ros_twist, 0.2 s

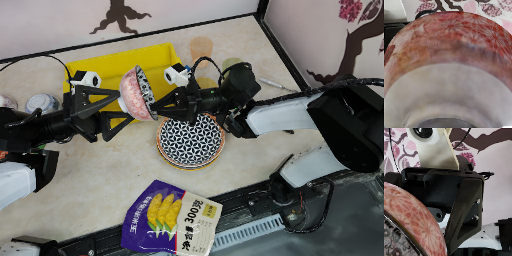R 213 -29 249, 2 99 13, -1 13 -99, 4. L 203 42 294, -5 -99 15, -1 15 99, 75. Camera -112 -12 711, 48 -15 -87, -29 -96 0

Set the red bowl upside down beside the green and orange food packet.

right_twist: {linear: {x: -0.001, y: 0.000, z: 0.002}, angular: {x: 0.00, y: 0.00, z: 0.00}}
right_gripper: {position: 0.000}
left_twist: {linear: {x: 0.000, y: 0.002, z: 0.002}, angular: {x: 0.04, y: 0.01, z: 0.02}}
left_gripper: {position: 0.076}
